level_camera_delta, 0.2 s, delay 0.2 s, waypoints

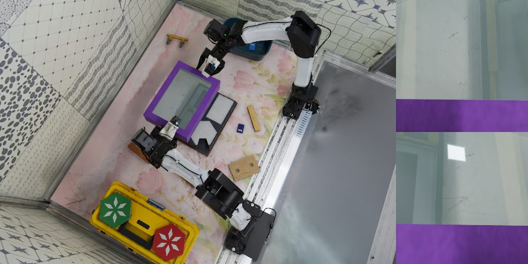R 19 1079 616, -57 71 -41, -80 -39 45, 47. L -133 1082 350, 4 73 68, 81 38 -45, 46. Camera 1189, 0 95 31, 100 0 0

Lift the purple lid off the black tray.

R425483498490491505498 L466475566510510494501
